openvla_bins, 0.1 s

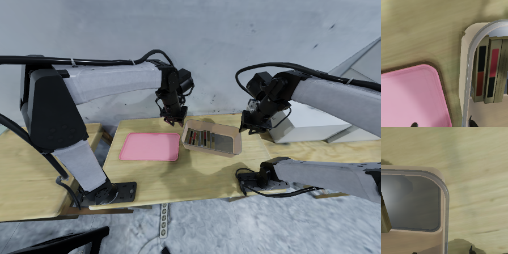R 235 18 495, -8 54 84, 98 21 -4, 37. L -59 -12 530, 10 60 80, 97 12 -21, 37. Camera 531, 0 -59 -81

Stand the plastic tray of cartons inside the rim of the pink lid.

128 128 128 128 128 128 102 130 128 128 127 127 129 103
